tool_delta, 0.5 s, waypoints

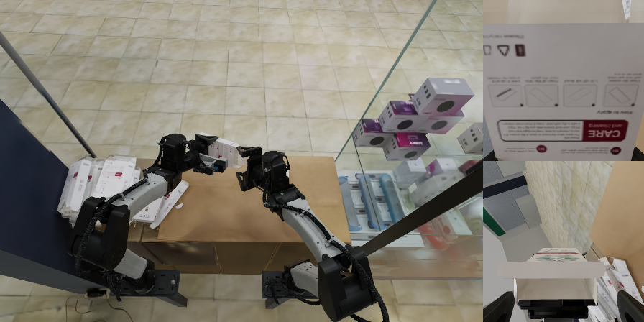R 12 739 470, -58 40 71, 0 87 -49, 93. L -73 761 534, 67 37 65, -2 87 -49, 81. Camera 943, 2 84 54, 100 -2 0

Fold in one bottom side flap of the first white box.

R500490505503499500483 L500501500500500500498
